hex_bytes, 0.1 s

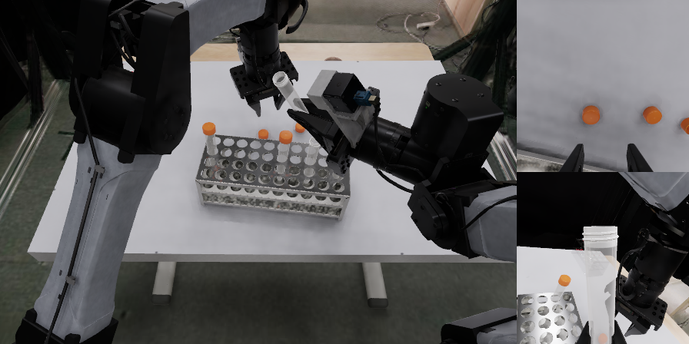R 54 343 351, -81 9 58, 51 -40 76, 14. L 16 478 498, 9 99 9, 94 -12 32, 36. Camera 549, 0 81 59, 100 0 0

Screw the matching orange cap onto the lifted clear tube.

800800800800800800EC38108118228187EF7E19DA
